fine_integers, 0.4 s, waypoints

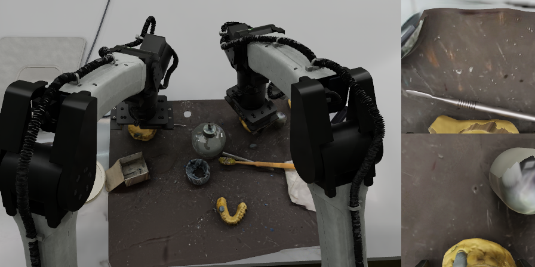R 423 -114 16, -2 -10 -99, -88 -48 6, 64. L 412 133 24, 16 15 -98, 7 -99 -14, 83. Camera -16 7 702, 51 -1 -86, -1 -100 0
42270,-11432,1560,26227,-15509,578,6400,41175,13254,2351,-29863,-844,-2413,8276

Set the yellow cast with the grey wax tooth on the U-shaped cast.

42065,-11669,2610,26253,-15537,719,4638,41181,13254,2357,-29863,-845,-2415,8368
